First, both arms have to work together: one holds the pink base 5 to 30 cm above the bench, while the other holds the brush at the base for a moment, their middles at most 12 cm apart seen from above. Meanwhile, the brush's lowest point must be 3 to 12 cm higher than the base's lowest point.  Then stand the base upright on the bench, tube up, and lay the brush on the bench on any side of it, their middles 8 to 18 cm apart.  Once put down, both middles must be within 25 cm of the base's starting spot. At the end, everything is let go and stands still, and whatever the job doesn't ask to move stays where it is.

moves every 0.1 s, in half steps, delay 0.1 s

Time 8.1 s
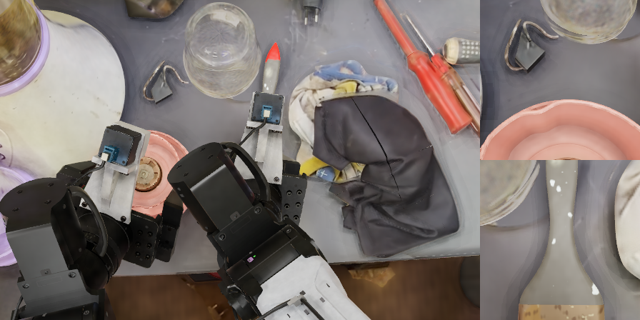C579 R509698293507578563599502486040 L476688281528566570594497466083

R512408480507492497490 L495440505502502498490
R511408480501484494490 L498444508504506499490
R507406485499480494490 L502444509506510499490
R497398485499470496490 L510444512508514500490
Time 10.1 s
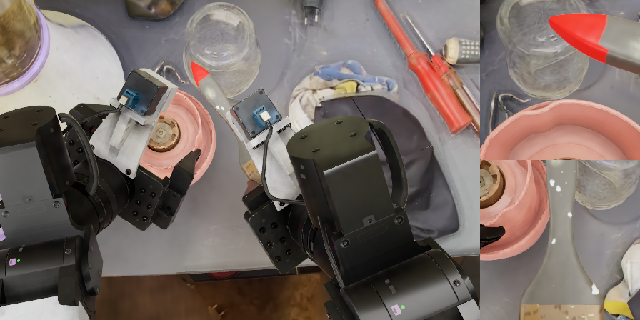C579 R509662280467582547581500558040 L482673289542566562584499445083

R487464485503478505490 L516472510509514498490
R488466489505484505490 L515474507507512497490
R490474492505490505490 L511474506507510497490
R491474494505492505490 L511474506507508497490
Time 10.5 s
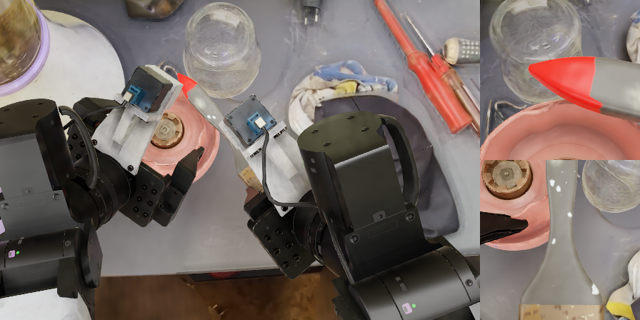C579 R508661279463582544576500565040 L483673290544566561582499443083

R491474496505494507490 L511474506507508497490
R491474496503496507490 L511476506507508497490
R493474496505498505490 L509478506507506497490
R494478499505498505490 L505486503504506499490
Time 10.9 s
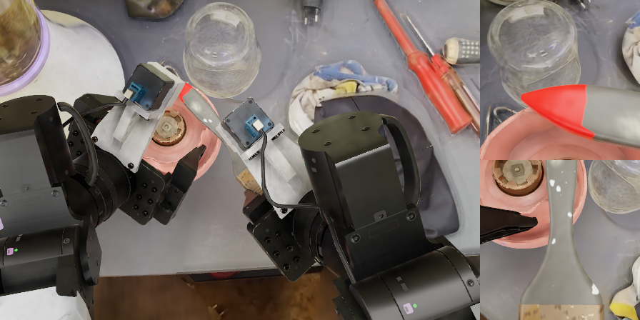C579 R508660278461582543575500566040 L483671291545565561581499441083

R497486497 L504494501
R498494500 L502496500
hold
hold
